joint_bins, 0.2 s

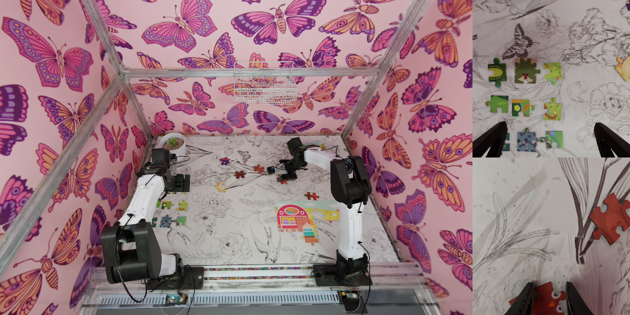R joints 14 128 92 -42 -21 -89, 438 -135 18, 11 40 -91, 96 21 21, 35. L joints 6 79 59 -46 2 6, 320 332 141, 42 0 -91, 0 -100 0, 92. Camera -137 90 879, 63 -1 -77, -2 -100 0

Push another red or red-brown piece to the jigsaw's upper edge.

116 120 115 135 129 135 98 128 128 128 128 128 128 255
